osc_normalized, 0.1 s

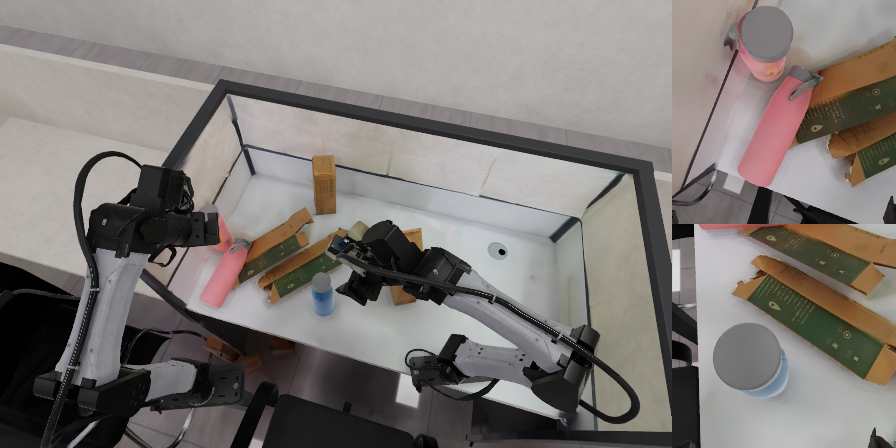R 183 -64 237, 30 59 -75, 89 -46 0, 74. L 273 258 316, 46 1 -89, 2 -100 0, 92. Camera -118 -24 982, 50 -3 -86, -7 -100 -1

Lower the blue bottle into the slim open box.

[-0.009, 0.018, -0.009, 0.002, -0.004, 0.015, -0.60, 0.000, 0.000, 0.000, 0.000, 0.000, 0.000, -1.00]
